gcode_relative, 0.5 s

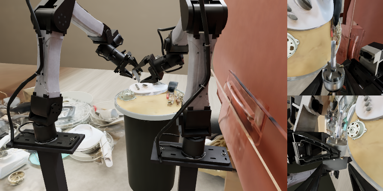R 320 -17 148, 14 86 -49, 9 -50 -86, 59. L 362 -1 140, 7 -79 -62, 3 -61 79, 42. Camera -515 -166 404, 91 14 -38, 15 -99 0

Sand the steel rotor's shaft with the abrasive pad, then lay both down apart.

T1 G91 G1 X-34.1 Y0.4 Z1.4 A-1.3 B1.2 C-0.7 S18.4
T2 G91 G1 X-0.3 Y0.5 Z0.0 A-0.1 B-0.1 C0.2 S0.2
